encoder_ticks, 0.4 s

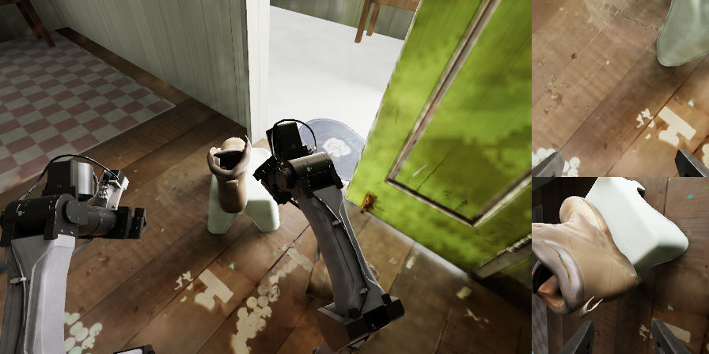R joints 21 98 125 -76 -1 64, 379 -78 363, 59 25 -77, -49 -65 -58, 49. L joints 12 76 100 -84 6 11, 276 274 322, 48 1 -88, 0 -100 -1, 92. Camera -47 -63 859, 67 -1 -75, 0 -100 1
2290,3166,3469,1178,2042,2776,49,2183,2915,3182,1090,2112,2168,92

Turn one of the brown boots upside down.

2326,3265,3589,1263,2037,3032,33,2183,2915,3182,1090,2112,2168,92
